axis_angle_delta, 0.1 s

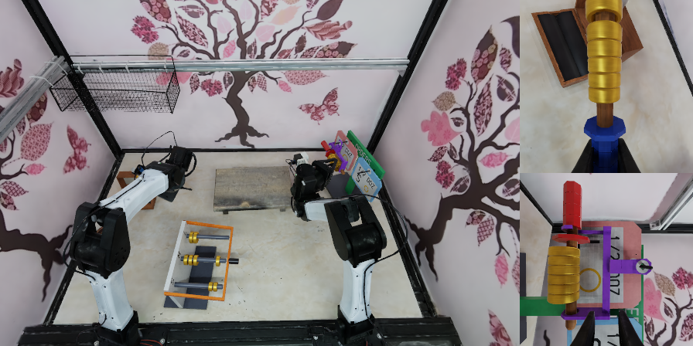R 497 -326 192, 67 -74 0, 0 0 100, 23. L 457 265 122, 45 42 -79, 88 -38 30, 20. Camera -124 -51 889, 64 -2 -77, -2 -100 0

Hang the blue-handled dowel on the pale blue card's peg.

right position: -1.0 0.9 -1.8; rotation: 0.83 0.54 -0.12 8.0; gripper: 3.6
left position: -0.1 -2.5 2.9; rotation: 0.02 -0.50 -0.87 16.0; gripper: 0.0
